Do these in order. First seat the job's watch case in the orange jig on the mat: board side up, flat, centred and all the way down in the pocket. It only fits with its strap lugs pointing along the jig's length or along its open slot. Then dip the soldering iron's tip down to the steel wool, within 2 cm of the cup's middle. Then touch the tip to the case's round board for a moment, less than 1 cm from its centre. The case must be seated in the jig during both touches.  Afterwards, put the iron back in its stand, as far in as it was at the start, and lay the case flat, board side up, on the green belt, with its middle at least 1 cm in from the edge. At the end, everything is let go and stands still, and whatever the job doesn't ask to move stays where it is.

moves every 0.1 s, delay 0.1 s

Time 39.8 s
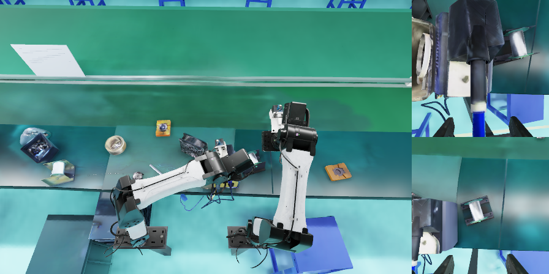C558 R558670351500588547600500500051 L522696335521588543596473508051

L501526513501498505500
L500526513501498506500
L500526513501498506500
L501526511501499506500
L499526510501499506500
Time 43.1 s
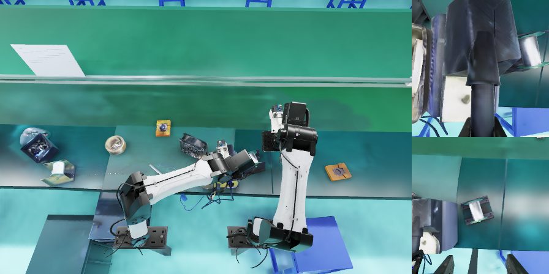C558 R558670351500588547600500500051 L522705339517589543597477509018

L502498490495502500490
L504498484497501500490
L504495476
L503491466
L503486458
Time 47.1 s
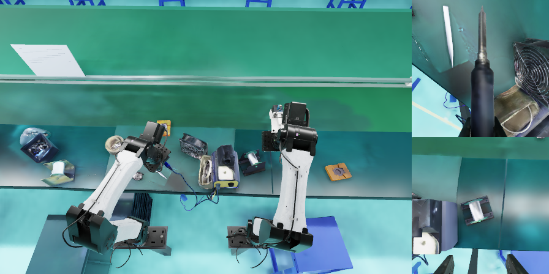C558 R558670351500588547600500500051 L453705349511596525559473576018

L483503524498496493490
L475502530498493492490
L482501524499496493490
L484501524499497493490
L482502525498496493490
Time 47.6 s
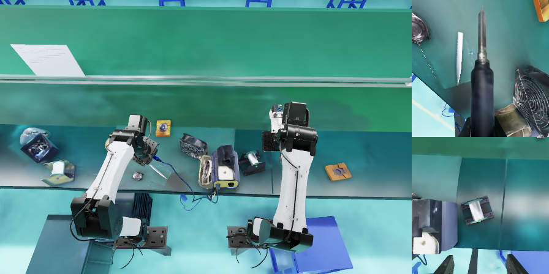C558 R558670351500588547600500500051 L443706355512597523550474582018

L473503530498493493490
L481503523498495494490
L481503522498495493490
L479502523498494493490
L471504529497492492490
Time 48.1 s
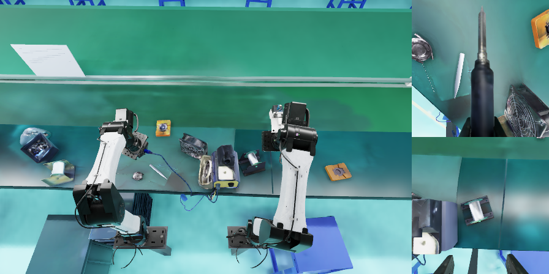C558 R558670351500588547600500500051 L432707363514597522539474589018

L479505522497494494490
L481505522497495493490
L479504522497494493490
L472504526497492492490
L477506522498493494490
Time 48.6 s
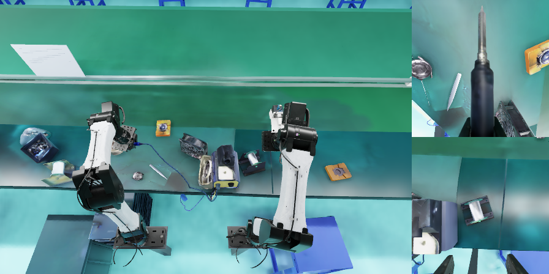C558 R558670351500588547600500500051 L419708371515597519526477594018

L484506518498495494490
L488505516498496494490
L487504517499495494490
L487505516499495494490
L490505513499496494490
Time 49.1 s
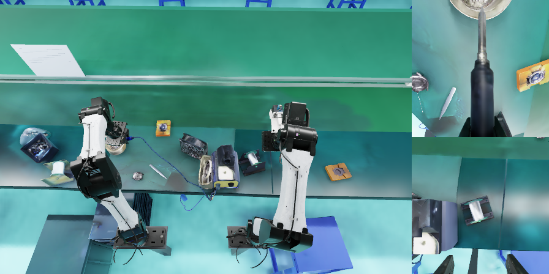C558 R558670351500588547600500500051 L410709376516597518519479596018

L493504512499496494490
L494505511499496495490
L494505511500496495490
L494505512500496495490
L493505512500496495490
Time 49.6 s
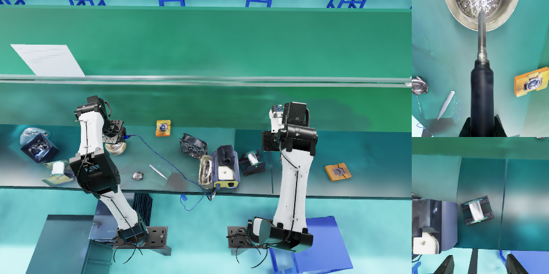C558 R558670351500588547600500500051 L408710378518597516516481597018

L495504512500496495490
L497504510500497495490
L499504508501497496490
L500504508501497496490
L499504508501497496490
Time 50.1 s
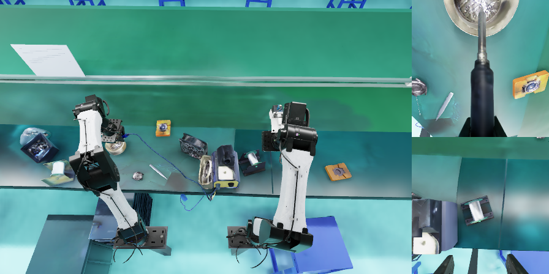C558 R558670351500588547600500500051 L407710379518597515515482597018

L499504508501497496490
L499503507501498497490
L500502506
L500500505
L500499504
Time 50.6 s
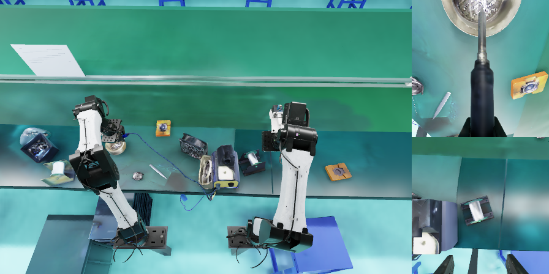C558 R558670351500588547600500500051 L407711380521596516512481598018

L499499503
hold
hold
hold
hold
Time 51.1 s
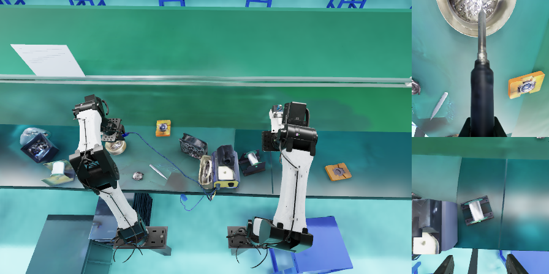C558 R558670351500588547600500500051 L407711381521596517512480597018

hold
L496511501
L493519502
L492524502
L494526499
L496523499
L497519499
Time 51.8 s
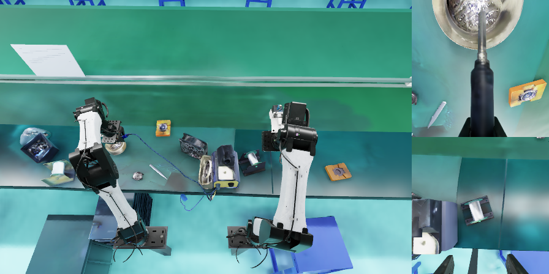C558 R558670351500588547600500500051 L404717381521596517510481598018

L498517499
L499514498
L500514497
L500514497
L501515496
